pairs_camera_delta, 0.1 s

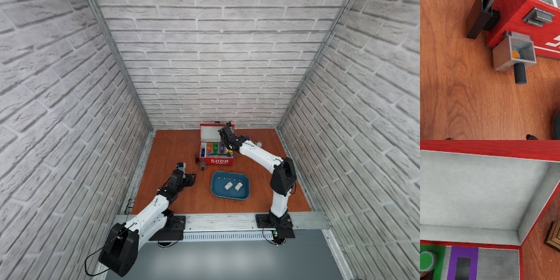R 119 -5 907, 4 -16 99, 100 -4 -5, 48. L -122 232 869, 36 -15 92, 90 -22 -39, 47. Camera 906, 0 -63 -77

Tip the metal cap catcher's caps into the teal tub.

R: position x=+75 y=-7 z=+15 rotation rx=-1.6 ry=-0.8 rz=+8.2 grip=+5 | L: position x=+38 y=-11 z=+20 rotation rx=+0.8 ry=+9.9 rz=-13.0 grip=-1
